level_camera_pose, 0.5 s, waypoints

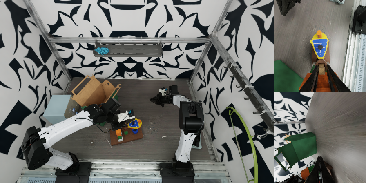R 116 811 559, -82 49 31, 45 87 -18, 0. L -70 736 330, 52 85 11, 22 -1 -98, 24. Camera 914, 1 78 62, 100 -1 0
R529703390418549531545587482000 L483684332552585511522499402024

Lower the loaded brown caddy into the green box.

R529703390418549531545587481000 L483684333552585512522500403012
